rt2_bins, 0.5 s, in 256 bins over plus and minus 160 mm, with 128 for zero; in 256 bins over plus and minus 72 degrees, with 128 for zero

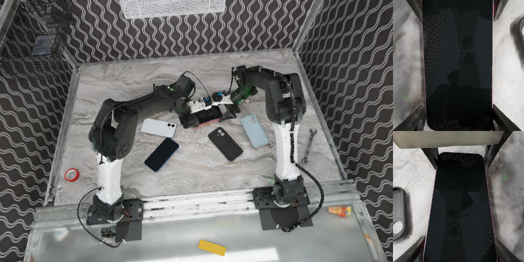R 381 -116 14, -20 72 -66, 97 26 -2, 75. L 355 -8 27, 13 -37 -92, -97 -24 -4, 71. Camera -127 4 848, 46 -2 -89, -8 -100 -2

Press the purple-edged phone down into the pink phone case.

0 128 128 128 128 128 128 160 124 141 126 128 125 128 68
